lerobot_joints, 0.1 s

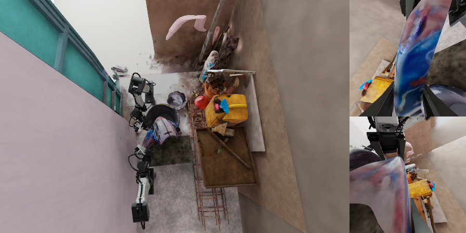R joints 93 51 5 41 25 -65, 55 -103 497, 37 92 -7, 39 -9 92, 8. L joints -105 100 26 68 -56 53, 45 18 464, 66 -75 -6, -42 -30 -86, 47. Camera 225 -166 1711, 1 23 -97, 100 -3 0
{"right_j1.pos": 92.9, "right_j2.pos": 50.7, "right_j3.pos": 5.4, "right_j4.pos": 40.6, "right_j5.pos": 25.1, "right_j6.pos": -64.8, "right_grip.pos": 8, "left_j1.pos": -104.7, "left_j2.pos": 100.0, "left_j3.pos": 25.8, "left_j4.pos": 67.6, "left_j5.pos": -55.5, "left_j6.pos": 53.4, "left_grip.pos": 51}

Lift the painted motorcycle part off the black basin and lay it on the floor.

{"right_j1.pos": 93.1, "right_j2.pos": 45.3, "right_j3.pos": 10.0, "right_j4.pos": 28.9, "right_j5.pos": 24.6, "right_j6.pos": -62.9, "right_grip.pos": 0, "left_j1.pos": -104.8, "left_j2.pos": 94.1, "left_j3.pos": 27.5, "left_j4.pos": 58.2, "left_j5.pos": -54.6, "left_j6.pos": 53.1, "left_grip.pos": 39}
